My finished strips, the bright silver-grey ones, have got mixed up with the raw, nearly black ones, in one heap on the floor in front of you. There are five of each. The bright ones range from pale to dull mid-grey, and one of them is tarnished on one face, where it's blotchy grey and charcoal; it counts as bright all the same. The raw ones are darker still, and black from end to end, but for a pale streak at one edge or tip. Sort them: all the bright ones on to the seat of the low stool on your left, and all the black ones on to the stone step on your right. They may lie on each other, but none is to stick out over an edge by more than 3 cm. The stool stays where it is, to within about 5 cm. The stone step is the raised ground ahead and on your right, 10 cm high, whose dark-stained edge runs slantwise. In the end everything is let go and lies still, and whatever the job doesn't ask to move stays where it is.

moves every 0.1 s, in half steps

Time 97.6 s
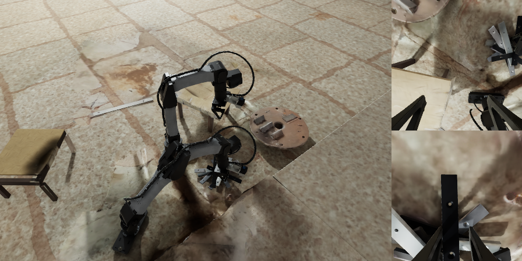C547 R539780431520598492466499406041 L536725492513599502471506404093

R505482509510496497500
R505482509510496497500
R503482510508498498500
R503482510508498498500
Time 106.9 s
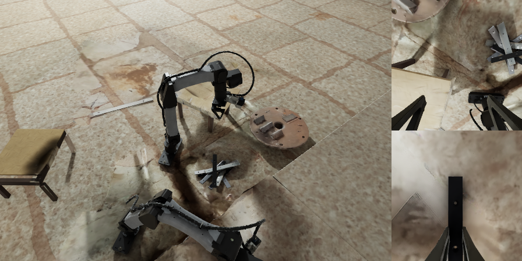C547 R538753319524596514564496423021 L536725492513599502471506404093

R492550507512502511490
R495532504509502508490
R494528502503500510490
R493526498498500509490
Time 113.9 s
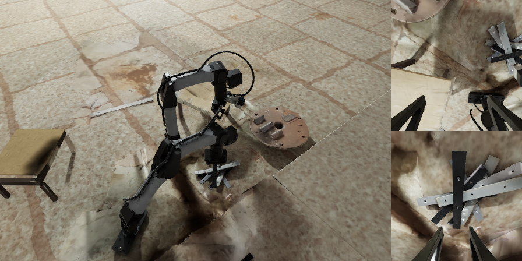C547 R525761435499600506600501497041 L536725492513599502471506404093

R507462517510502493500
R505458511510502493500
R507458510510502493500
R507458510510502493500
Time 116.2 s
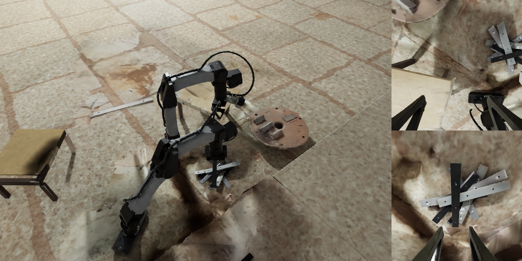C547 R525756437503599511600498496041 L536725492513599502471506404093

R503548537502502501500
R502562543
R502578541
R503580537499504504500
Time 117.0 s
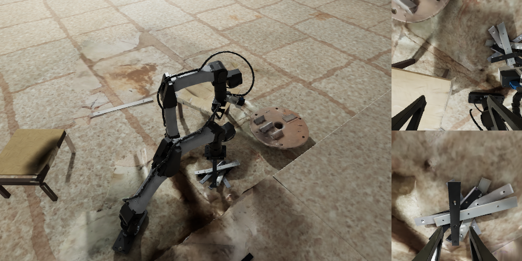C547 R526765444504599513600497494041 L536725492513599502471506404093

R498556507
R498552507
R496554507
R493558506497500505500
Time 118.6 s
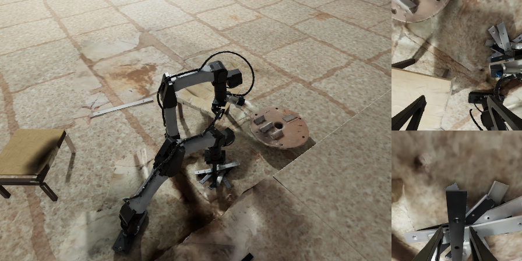C547 R526775445502599512600499495041 L536725492513599502471506404093

R500498500
R502496499
R502496499
hold
R502496499
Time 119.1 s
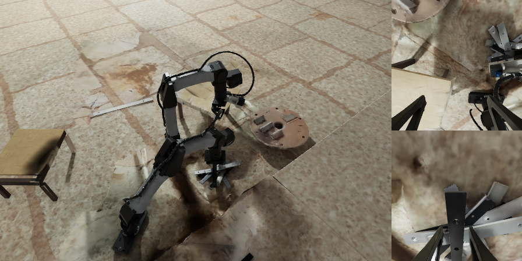C547 R526775446502599512600498494041 L536725492513599502471506404093

hold
hold
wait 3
R500496500500500500472
R500496500500500500472
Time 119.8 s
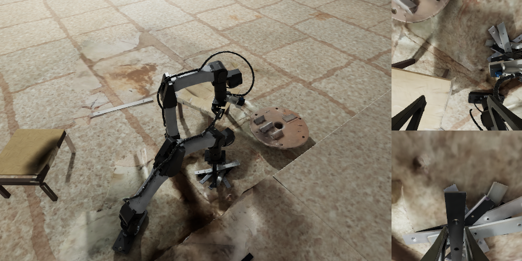C547 R526775446502599512600498494025 L536725492513599502471506404093

R500496500500500500485
R500498500500500500493
R500498500500500500493
R500496500500500500493
R500490500500500500479
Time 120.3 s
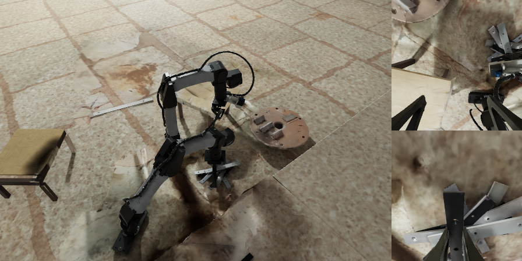C547 R526775446502599512600499494021 L536725492513599502471506404093

R500482500
R506464498503500495490
R511450497504500493490
R522430483503500489490
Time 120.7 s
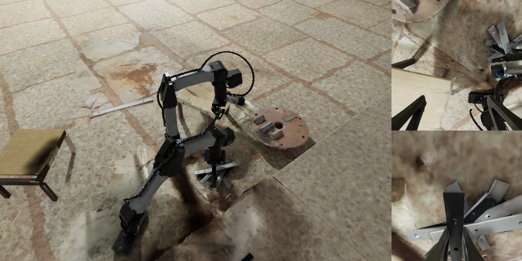C547 R525773445501599511600499494021 L536725492513599502471506404093

R534408473504500484490
R545394461504498480490
R551390447502498479490
R551390441500498479490
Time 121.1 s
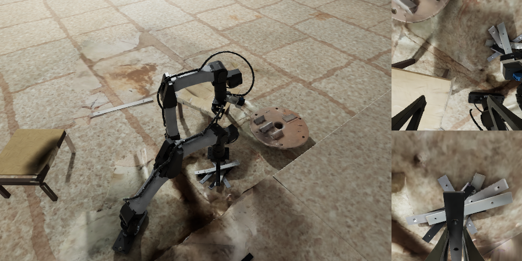C547 R531763441507599513600494493021 L536725492513599502471506404093

R546394444500498479490
R528420460499496484490
R511446476498494488490
R504462486498494492490
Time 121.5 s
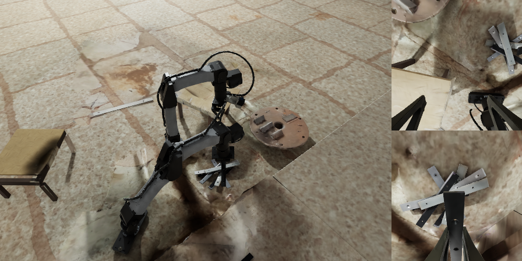C547 R535756436511599512599490492021 L536725492513599502471506404093

R506466492500496492490
R507466494502496491490
R507472496500496492490
R505474496500498492490
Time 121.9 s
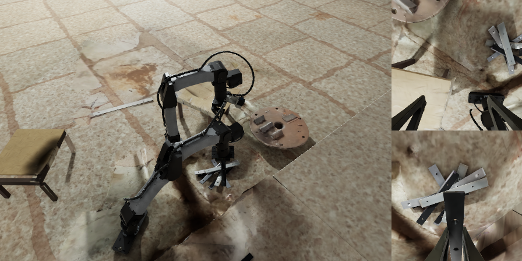C547 R535754435511599512599489494021 L536725492513599502471506404093

R506476498502498493490
R504480499502500493490
R502488501
R502498501
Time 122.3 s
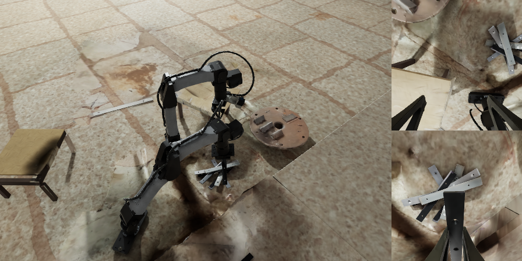C547 R536750435515598512599486494021 L536725492513599502471506404093

R500510500
R500512500
R500512500
R501508502
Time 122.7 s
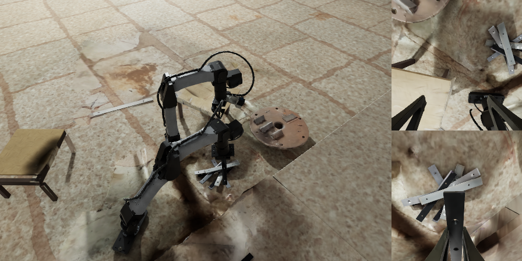C547 R536751435515598512599486494021 L536725492513599502471506404093

R501508502
R500508500
R500508500
R500504500
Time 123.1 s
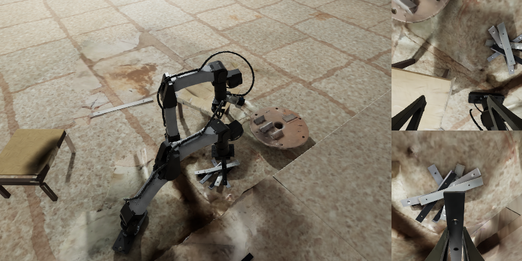C547 R536751435514598512599486494021 L536725492513599502471506404093

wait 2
R503488476501506502490
R505476455501510504490
R508472429500518506490
R507466410502522506490
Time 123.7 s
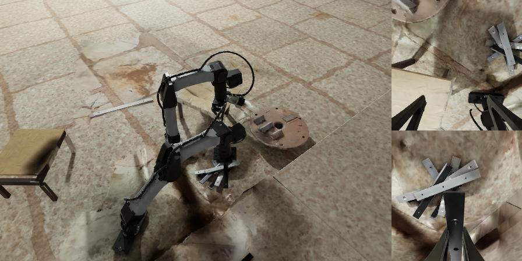C547 R538751428514598511599487489021 L536725492513599502471506404093

R501464406502524508490
R496466409504524507490
R496472418504522507490
R492482419503522510490
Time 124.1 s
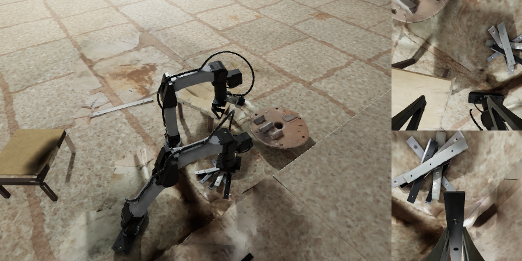C547 R540747413514599509596489476021 L536725492513599502471506404093

R494484418503524510490
R494486416503524510490
R493486414503524510490
R493484414504524507490
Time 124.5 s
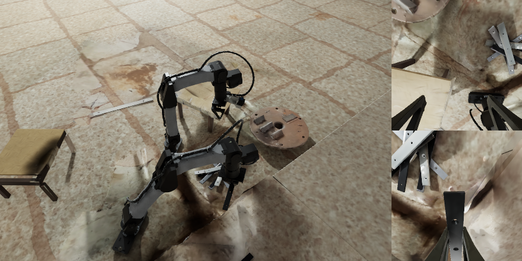C547 R542746399512599507593492464021 L536725492513599502471506404093

R492486417504524507490 L501508477498494501460
R492488419502522508490 L503516453496488501460
R493488421502522508490 L503526434492480502470
R493490421502522508490 L503532426490474501490
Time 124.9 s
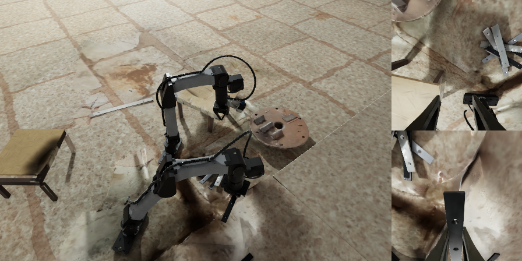C547 R543746384510599505588494452021 L536728486511599500474503403047

R494492418502524508490 L504534430489468499495
R498492417502524506490 L506534429487464498500
R501494418502524506490 L510534428487464498500
R501498420502524506490 L509536426487462498500
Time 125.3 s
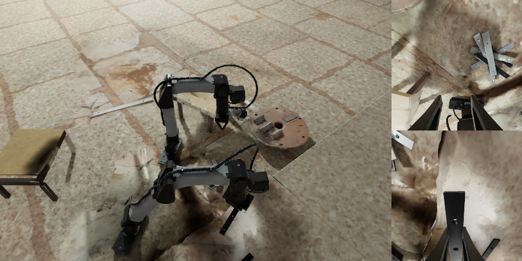C547 R544744370510599504581494441021 L536734474510599497487499401045

R503508420500524508490 L509538426487462498500
R501522420502524512490 L510540428487462498500
R502534418500524515490 L510540430487462498500
R500540416500524515490 L512540430485462498500
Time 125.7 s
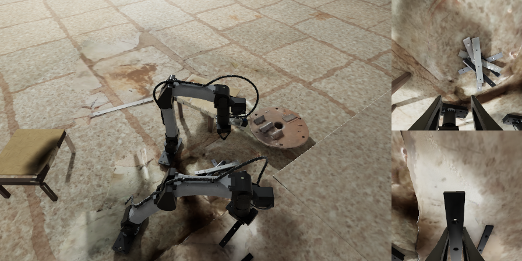C547 R545744356510599503572495431021 L537741463509599494501494400045

R501540418500524513490 L510542430485464500500
R500540423500522513490 L511544432485464500500
R499532448499516511490 L510534451490472501500
R498538457499512511490 L510536457492474502500
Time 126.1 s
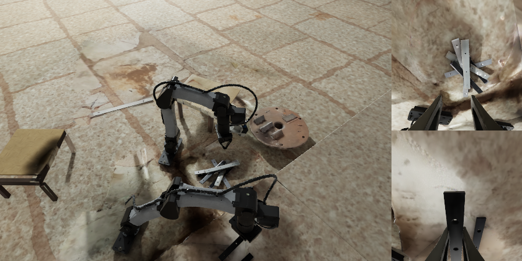C547 R546748344508600501565495424021 L537746454511599490515488402045

R495542464500510513490 L509538462493478504500
R497544463502510512490 L505542461493482506500
R499542469501508510490 L503536470495486506500
R495540476501508510490 L503532476497488503500
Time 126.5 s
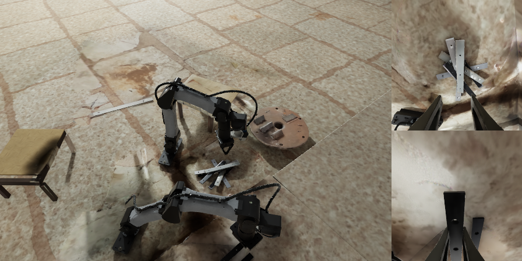C547 R547752339506600500562497421021 L538751449511599488522486404045

R495532485501504510490 L502530480499492502500
R498534492501502510490 L501532483499494502500
R496538493503502511490 L500530485
R494536493503502511490 L500530487
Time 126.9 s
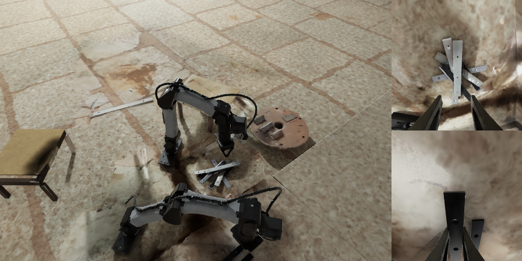C547 R547754338504600500561498421021 L539753447512598487525485404045

R495532491503502510490 L498530486
R495530491503502510490 L498530486
R496526493502502508490 L497526489
R496524495502502508490 L498520492
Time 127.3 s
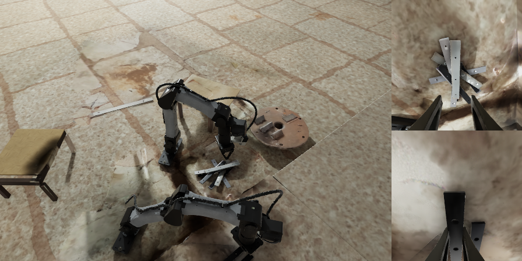C547 R547755337503600501561499421021 L539756446512598487525484404045

R495520497502502508490 L497514497
R495520497502500508490 L495514497502498506500
R495520497502500508490 L493514498502498506500
R495522497502500508490 L495512497
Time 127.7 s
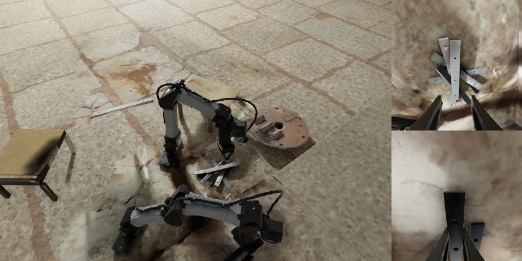C547 R547756337503600501561499421021 L539757446511599487526485405045

R493518498502502508490 L496508499
R493512498
R494506500
R494506500
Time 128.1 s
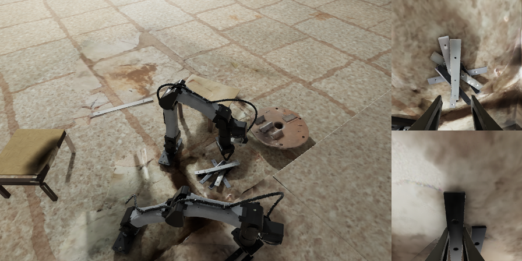C547 R547757337502600501560500420021 L539757445510599487526485405045

R494506500
R494506500
R494506500
R494506500
R494506500
R494506500
R494506500
R494506500
R494506500499500502514 L516514504
R496506501499500502512 L531528507
R494494502499500502510 L543540510
R490482507 L549540510
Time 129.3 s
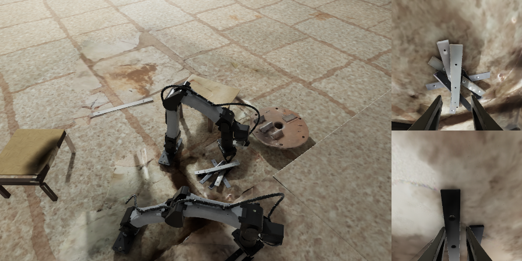C547 R547757336502600501560499420032 L542763446508599488527487405045

R490458509499498498500 L548536508500504494500
R500436506498498488500 L545534505500504494500
R502434506498498486500 L535520504498504494500
R507418504496498478500 L526516505498502494500
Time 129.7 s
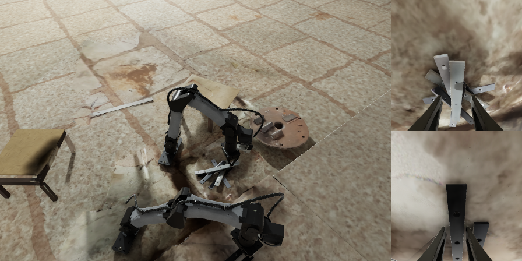C547 R546756336500600501560501420032 L546769446508599489527487404045

R507408504494498475500 L520512502498502492500
R504406507495498476500 L515516502498502494500
R504402507494498475500 L509520502
R506406507494498475500 L509518502
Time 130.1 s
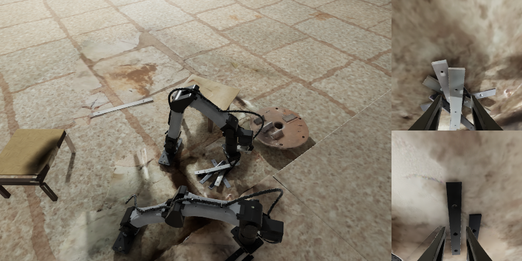C547 R546752336504600500560498420032 L548772446509599488526486405045

R502412508495498476500 L509512502
R504414507495498476500 L509510502
R504414507495498476500 L507510502
R504420507495498476500 L505510503
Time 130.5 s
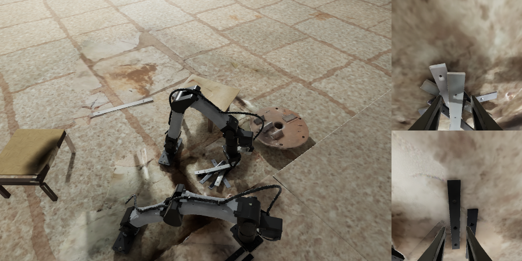C547 R546748336506600500560496420032 L548774446510599488526486405045

R504426507496498478500 L502510501
R506428507496498478500 L504510501
R508436506496498480500 L504508501
R508442506497498482500 L505506503
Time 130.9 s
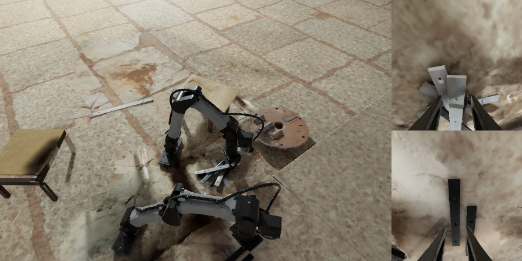C547 R546746336508600499559495420032 L548775446510599488526486405045

R508442506497498482500 L503502503
R507444504497498482500 L503500503
R506452505497498484500
R506472505499498490500
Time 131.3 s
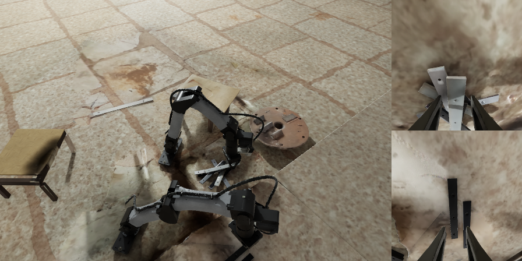C547 R546739336515599497559489420032 L549775446510599488526485405045

R507496504
R509514502
R509516502
R508516500
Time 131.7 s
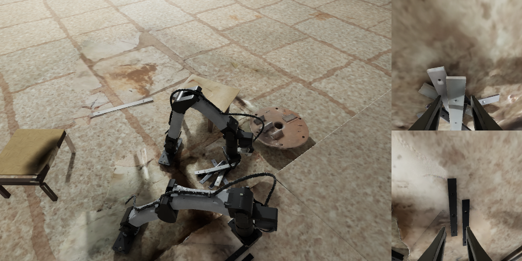C547 R545737336516599497559488420032 L549775446510599488525486404045

R506516500
R506516500
R506516500
R504516499
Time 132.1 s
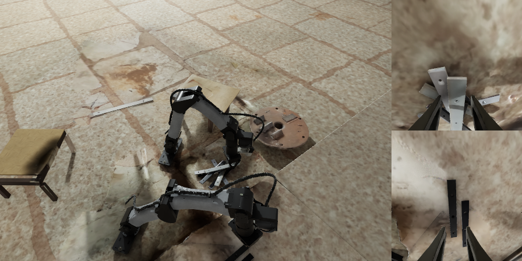C547 R546737336517599498559488420032 L549776446510599488525486404045

R502514499
R500512500
R500506500
hold
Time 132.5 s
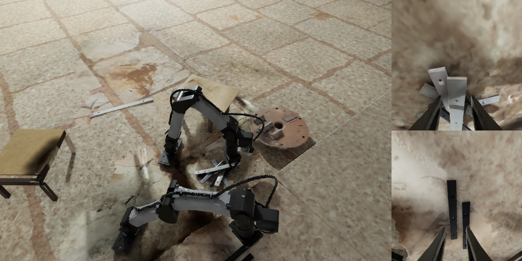C547 R546739336516599498559489420032 L549776446510599488525486404045

hold
hold
hold
hold
L500500500500500500471
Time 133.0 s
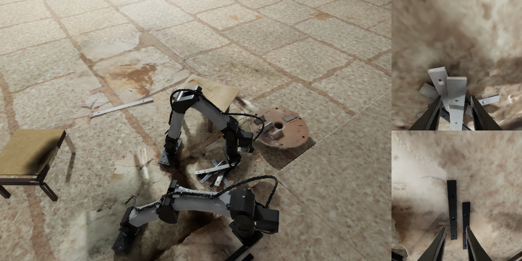C547 R546739336515599498559489420032 L549776446510599488525485404038

L500500500500500500471
L500500500500500500485
L500500500500500500494
L500500500500500500494
